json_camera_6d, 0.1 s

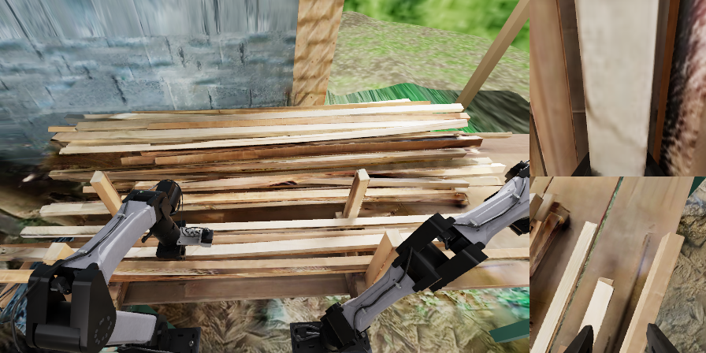R 631 111 657, 50 42 76, 40 67 -63, 45. L -242 224 749, 14 67 73, 4 73 -68, 35. Camera 807, 0 -66 -75
{"right": {"position": [0.631, 0.111, 0.657], "rotation": [0.767, -0.618, -0.169, 0.398, 0.667, -0.630], "gripper": 0.045}, "left": {"position": [-0.242, 0.224, 0.749], "rotation": [0.990, -0.123, -0.071, 0.042, 0.732, -0.680], "gripper": 0.035}}

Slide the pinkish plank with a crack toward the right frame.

{"right": {"position": [0.638, 0.099, 0.660], "rotation": [0.743, -0.640, -0.195, 0.421, 0.674, -0.607], "gripper": 0.045}, "left": {"position": [-0.240, 0.222, 0.747], "rotation": [0.990, -0.122, -0.069, 0.044, 0.736, -0.676], "gripper": 0.024}}
